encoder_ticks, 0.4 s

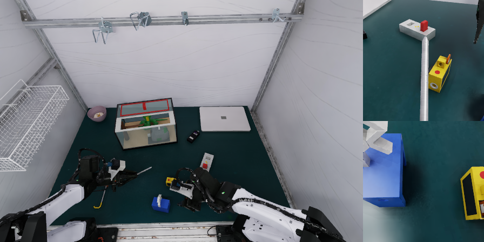R joints 51 56 27 -20 -17 -20, 129 -65 88, 17 67 -73, 97 -24 1, 61. L joints -2 65 20 -1 68 42, 213 145 124, 24 -93 -26, -97 -25 0, 16. Camera -129 -75 856, 67 0 -74, -2 -100 -2
2632,2684,2351,1815,1857,1822,61,2030,2793,2273,2040,2824,2525,16

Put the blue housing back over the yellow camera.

2694,2553,2239,1938,1877,1916,64,2030,2793,2273,2040,2824,2525,0
